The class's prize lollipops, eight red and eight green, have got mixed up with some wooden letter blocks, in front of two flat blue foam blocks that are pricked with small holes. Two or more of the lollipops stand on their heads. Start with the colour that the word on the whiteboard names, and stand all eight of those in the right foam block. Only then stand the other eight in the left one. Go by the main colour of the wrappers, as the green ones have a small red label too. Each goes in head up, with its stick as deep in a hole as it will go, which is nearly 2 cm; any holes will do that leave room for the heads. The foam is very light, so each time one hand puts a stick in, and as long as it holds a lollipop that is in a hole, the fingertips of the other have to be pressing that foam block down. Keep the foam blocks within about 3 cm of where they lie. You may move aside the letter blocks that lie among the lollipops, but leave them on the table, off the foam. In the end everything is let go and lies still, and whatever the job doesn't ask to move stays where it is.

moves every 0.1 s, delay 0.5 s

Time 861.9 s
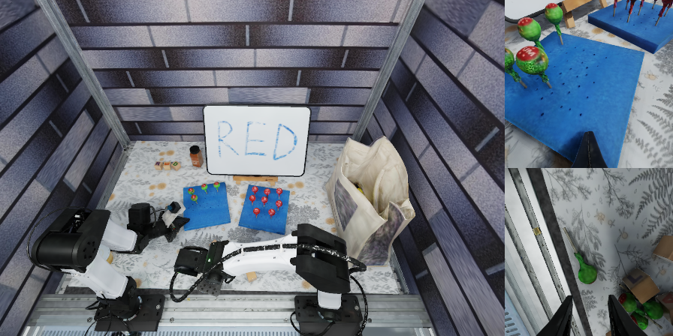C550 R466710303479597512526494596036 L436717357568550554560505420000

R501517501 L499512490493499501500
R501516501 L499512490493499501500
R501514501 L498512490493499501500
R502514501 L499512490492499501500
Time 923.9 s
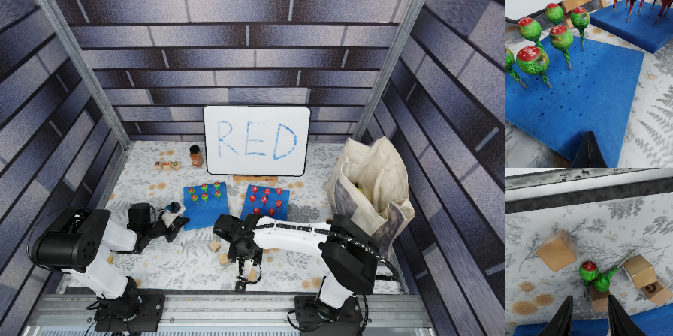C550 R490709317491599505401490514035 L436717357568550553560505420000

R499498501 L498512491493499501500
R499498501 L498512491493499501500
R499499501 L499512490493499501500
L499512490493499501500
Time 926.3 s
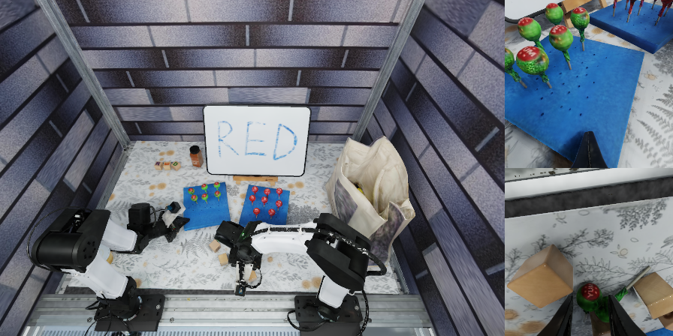C550 R489719317489599505402488514035 L436717357568550553560505420000

R501503500500500498465 L499512490493499501500
R500502500500500499465 L498512491493499501500
R500501500500500499475 L498512491493499501500
R500500500500501499475 L499512490493499501500
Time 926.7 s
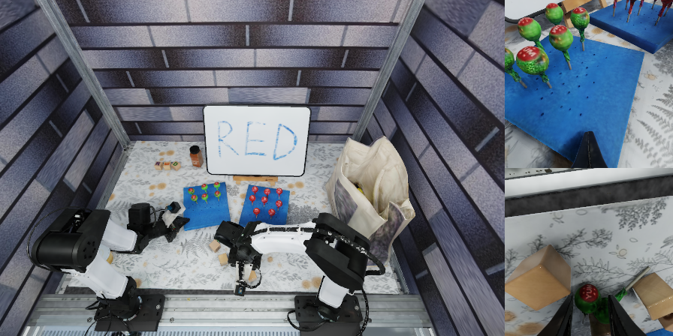C550 R488719317489599505402488514035 L436717357568550553560505420000

R500500500500500499475 L499512490493499501500
L499512490492499501500
L498512491493499501500
L498512491493499501500
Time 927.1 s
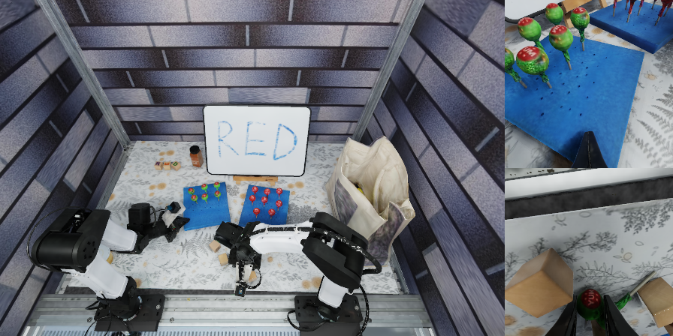C550 R489721317490599505401490514026 L436717357568550553560505420000

L499512490493499501500
L499512490493499501500
L499512490493499501500
L498512491493499501500
L498512491493499501500
L499512490493499501500
L499512490493499501500
L499512490493499501500
L498512491493499501500
L498512491493499501500
R500494500 L499512490493499501500
R500488500 L499512490493499501500
R499473500499502502490 L499512490493499501500
R497458502499503504490 L498512491493499501500
R494450504497508510490 L498512491493499501500
R494448505495513515490 L499512491493499501500
R495456505492517518490 L499512490493499501500
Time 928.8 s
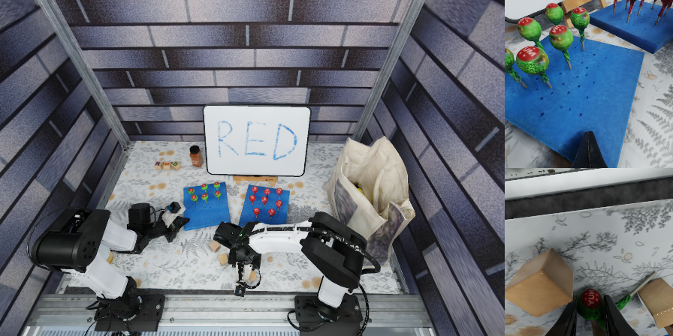C550 R489720317491600504401491513026 L436717357568550553560505420000

R494462507491520519490 L499512490493499501500
R488464508490521521490 L498512491493499501500
R484464510490521523490 L498512491493499501500
R481464513491521524490 L498512491493499501500
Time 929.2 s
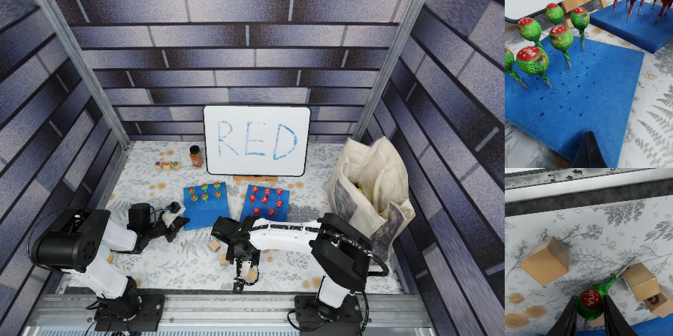C550 R487711317489599503402488516026 L436717357568550553560505420000

R478463516492521526490 L499512490493499501500
R476463517492521526490 L499512490492499501500
R475464518492521527490 L499512490493499501500
R475466519492521527490 L498512491493499501500
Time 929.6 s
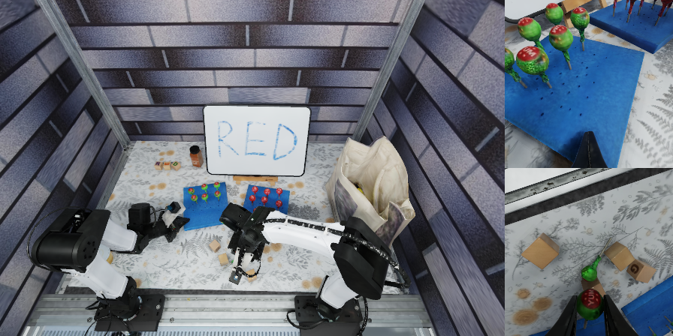C550 R487703319475597499409477535026 L436717357568550553560505420000

R475467520492521527490 L498512491493499501500
R475469522493521527490 L499512490493499501500
R474468524493521527490 L499512490493499501500
R474468525494521528490 L499512490493499501500
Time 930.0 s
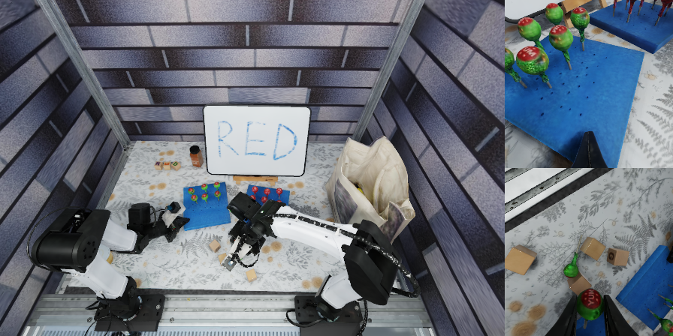C550 R483696324458591498424466555026 L436717357568550553560505420000

R473466527494521528490 L498512491493499501500
R473467528494521528490 L498512491492499501500
R472466530495521529490 L499512490493499501500
R472469532495521529490 L499512490493499501500
